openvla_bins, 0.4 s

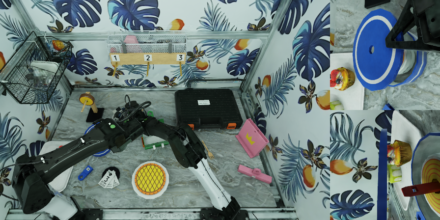R -286 102 907, -95 30 7, 25 59 77, 5. L -250 119 793, -50 3 86, 82 33 46, 82. Camera 898, 0 -63 -78

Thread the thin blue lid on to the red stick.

127 133 133 128 128 129 0 128 128 128 128 128 128 223
